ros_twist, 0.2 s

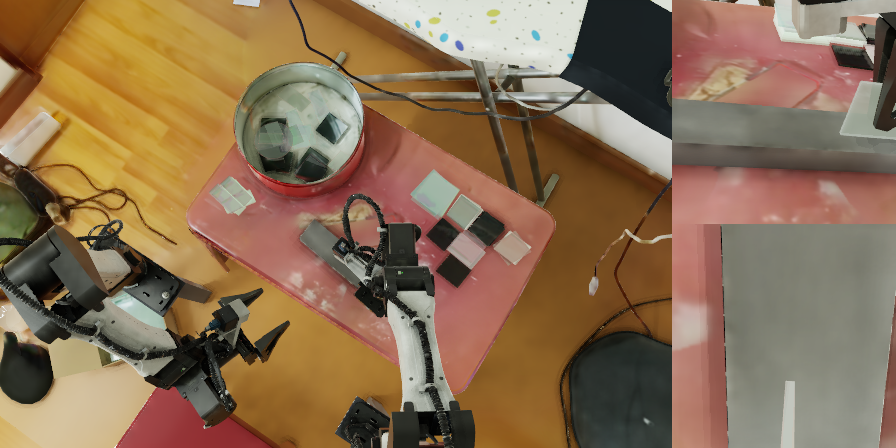R 235 -117 48, -1 21 -98, 99 -13 -4, 7. L 90 17 98, 93 -32 -17, -28 -93 22, 78. Camera 112 -111 1038, 18 12 -98, 54 -84 0

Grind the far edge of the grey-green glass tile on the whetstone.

right_twist: {linear: {x: 0.003, y: 0.015, z: -0.006}, angular: {x: -0.70, y: 0.10, z: 0.01}}
right_gripper: {position: 0.006}
left_twist: {linear: {x: 0.000, y: 0.000, z: 0.000}, angular: {x: 0.00, y: 0.00, z: 0.00}}
left_gripper: {position: 0.078}
